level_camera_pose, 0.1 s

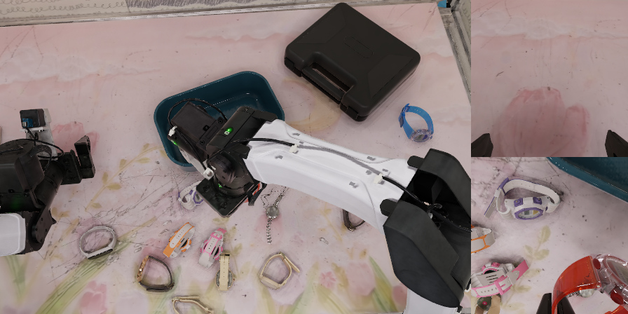R -23 720 265, -8 99 8, 69 -1 72, 4. L -351 752 380, -7 52 85, 100 -1 9, 89. Camera 813, -2 91 42, 100 2 0
R494680316492599508569499572004 L412688345493552585600499509089

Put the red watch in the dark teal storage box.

R494678316491599509569500572000
